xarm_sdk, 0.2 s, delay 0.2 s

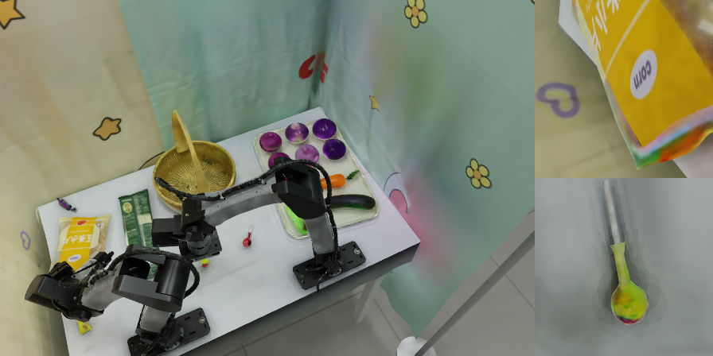R 145 83 85, 18 0 -98, -11 -99 -2, 44. L 238 422 87, 81 18 -56, -50 -27 -82, 60. Camera -417 143 1164, 54 -24 -81, -42 -91 -1
right.set_servo_cartesian([144.9, 83.1, 84.7, -179.1, -10.3, -6.2])
right.set_gripper_position(402)
left.set_servo_cartesian([238.3, 421.6, 87.4, -124.2, -7.4, -72.5])
left.set_gripper_position(551)

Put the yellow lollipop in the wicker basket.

right.set_servo_cartesian([141.5, 80.5, 84.1, -180.4, -9.9, -6.0])
right.set_gripper_position(394)
left.set_servo_cartesian([238.3, 417.8, 81.3, -123.6, -8.1, -74.2])
left.set_gripper_position(549)
